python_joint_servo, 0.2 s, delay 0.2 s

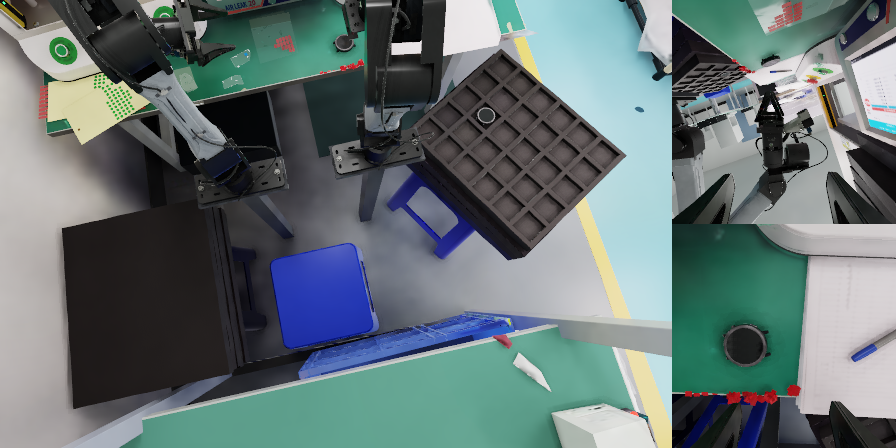R joints -10 74 47 -46 -4 -11, 260 -193 80, 31 2 -95, 3 -100 -1, 62. L joints 22 105 66 -89 66 -29, 271 105 151, 12 -94 -32, 94 1 33, 66. Camera -314 -27 799, 21 -1 -98, -21 -98 -4
right.servo_j([-0.175, 1.285, 0.812, -0.798, -0.071, -0.191])
right.gripper.move(0.062)
left.servo_j([0.381, 1.834, 1.156, -1.556, 1.157, -0.510])
left.gripper.move(0.066)

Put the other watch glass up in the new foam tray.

right.servo_j([-0.063, 1.302, 0.840, -0.811, -0.046, -0.137])
right.gripper.move(0.063)
